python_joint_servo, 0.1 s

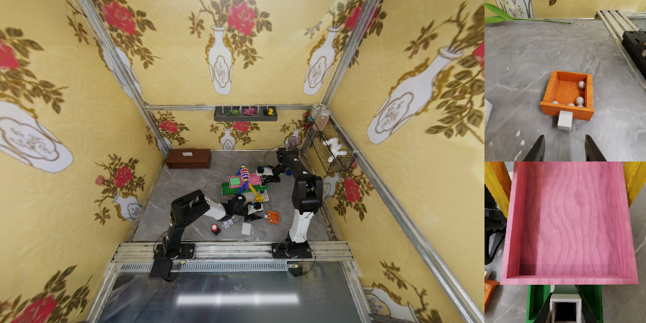R joints 3 111 93 -76 -36 -96, 346 -185 150, -8 59 -80, 99 14 1, 22. L joints -59 120 50 40 29 14, 179 -153 46, -2 -90 -43, -100 2 1, 36. Camera -134 -53 893, 65 0 -76, 0 -100 -1
right.servo_j([0.059, 1.933, 1.616, -1.325, -0.632, -1.673])
right.gripper.move(0.022)
left.servo_j([-1.038, 2.088, 0.877, 0.695, 0.508, 0.245])
left.gripper.move(0.036)

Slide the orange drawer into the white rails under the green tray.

right.servo_j([0.059, 1.933, 1.614, -1.323, -0.632, -1.673])
right.gripper.move(0.040)
left.servo_j([-1.043, 2.107, 0.892, 0.699, 0.503, 0.243])
